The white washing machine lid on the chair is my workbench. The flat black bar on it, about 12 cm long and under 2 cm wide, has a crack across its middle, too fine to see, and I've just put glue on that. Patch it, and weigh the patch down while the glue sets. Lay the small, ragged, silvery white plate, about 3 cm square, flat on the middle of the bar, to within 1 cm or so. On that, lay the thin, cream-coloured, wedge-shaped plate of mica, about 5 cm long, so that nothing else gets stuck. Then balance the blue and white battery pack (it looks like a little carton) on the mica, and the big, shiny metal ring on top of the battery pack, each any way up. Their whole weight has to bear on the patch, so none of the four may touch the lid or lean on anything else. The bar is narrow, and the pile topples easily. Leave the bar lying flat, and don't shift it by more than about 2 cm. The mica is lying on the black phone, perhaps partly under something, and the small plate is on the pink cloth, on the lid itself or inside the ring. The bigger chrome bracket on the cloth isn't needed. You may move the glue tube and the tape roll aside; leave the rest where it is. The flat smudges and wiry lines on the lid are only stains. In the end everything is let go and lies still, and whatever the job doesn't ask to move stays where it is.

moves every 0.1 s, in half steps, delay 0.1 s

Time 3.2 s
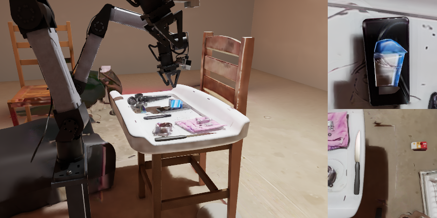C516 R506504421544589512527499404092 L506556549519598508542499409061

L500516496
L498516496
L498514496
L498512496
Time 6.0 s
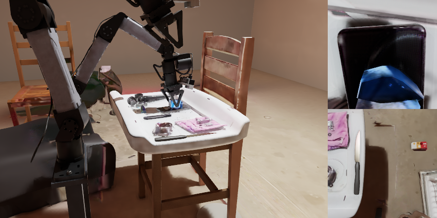C516 R506504421544589512527499404092 L509578548515598508542501409060

L504500498500504498494
L504498498500504498494
L502498498500504498494
L502498498500504500494
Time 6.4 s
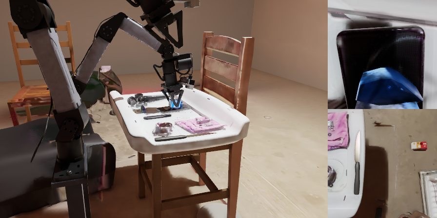C516 R506504421544589512527499404092 L510578548516598508541501409051

L500498498500504500494
L502498500500502500494
L502498500500502500494
L502498500500500500494
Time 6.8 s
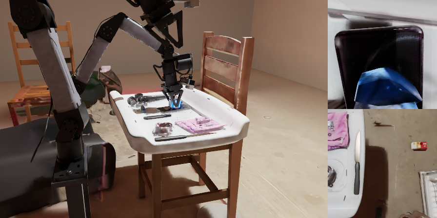C516 R506504421544589512527499404092 L510578548516598508540501408042

L502498500500500500494
L502498500500500500494
L502498500500500500494
L502498500500500500495
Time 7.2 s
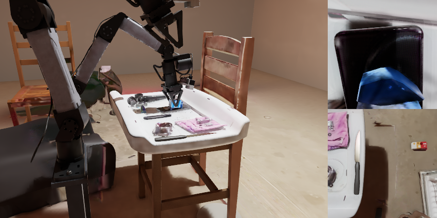C516 R506504421544589512527499404092 L510578548516598508540501408038

L502498500500500500495
L502498500500500500507
hold
hold
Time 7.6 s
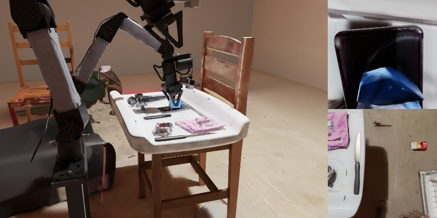C516 R506504421544589512527499404092 L510578548516598508540501408038

hold
hold
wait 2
L500464500
L500430500
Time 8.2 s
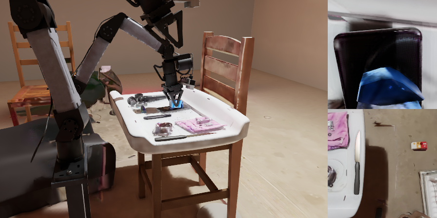C516 R506504421544589512527499404092 L510578548516598508540501408038

L506436470
L507454440
L501476428
L501488422500498502500
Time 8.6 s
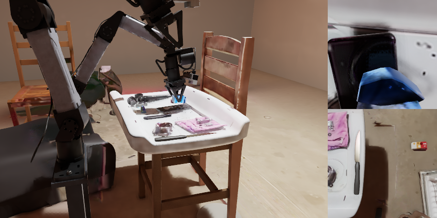C516 R506504421544589512527499404092 L513572542517598508537501407038

L507492436500494500500
L509496446500490500500
L506500464502490500500
L502510474502490502500
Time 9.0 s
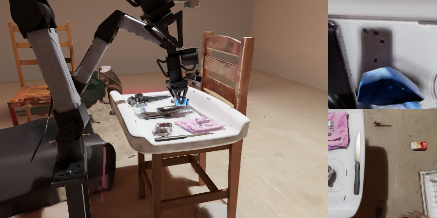C516 R506504421544589512527499404092 L516571529518598506534500406038

L498516482502490502500
L500516486502490502500
L502514488502490500500
L502514494502490500500
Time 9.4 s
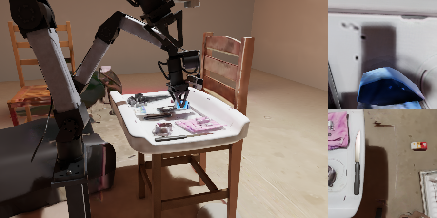C516 R506504421544589512527499404092 L515573525516598507534501406038

L502516500502492500500
L502518504502492498500
L504520504502492498500
L504522502502492498500
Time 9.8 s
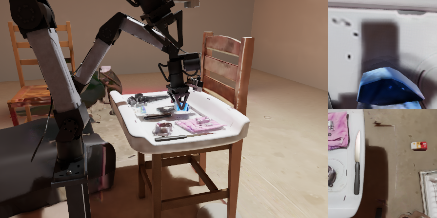C516 R506504421544589512527499404092 L515575524515599507535501406038

L500520502502492498500
L498516504502494498500
L496512506502494498500
L496512506502494500500
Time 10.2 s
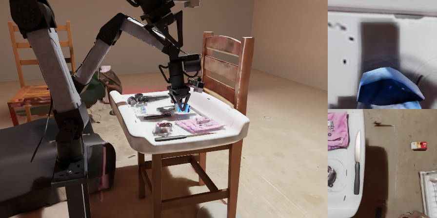C516 R506504421544589512527499404092 L516576524516599507535501406038

L494510506502494500500
L494510506502494500500
L494508506502494500500
L498504504
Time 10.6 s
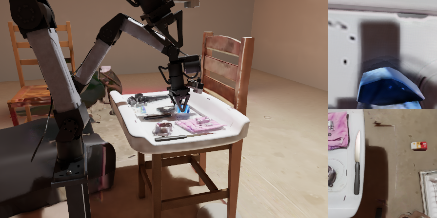C516 R506504421544589512527499404092 L515578524515599507536501407038

L502498504
L502496502
hold
hold
